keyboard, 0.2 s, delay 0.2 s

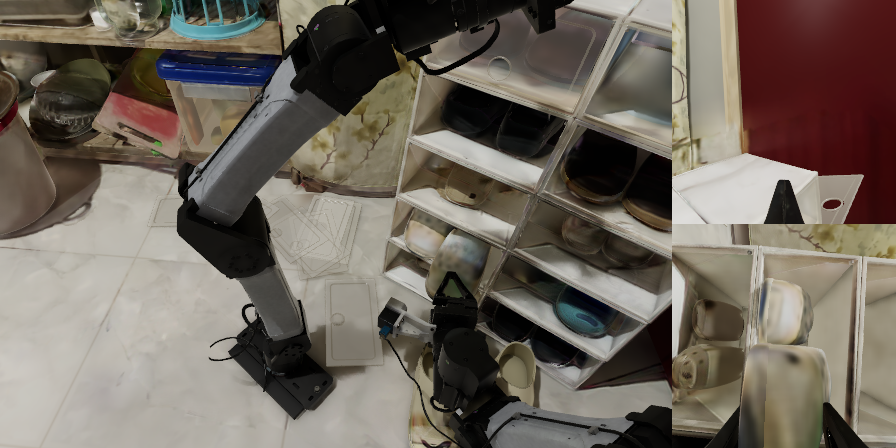R 197 621 411, 15 6 99, -4 -100 7, 53. L 228 86 384, 92 -40 -1, 1 4 -100, 0. Camera 786, 0 74 67, 100 0 0

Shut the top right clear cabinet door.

R> d1 f1 w3 x11 L> d3 f5 s3 j1
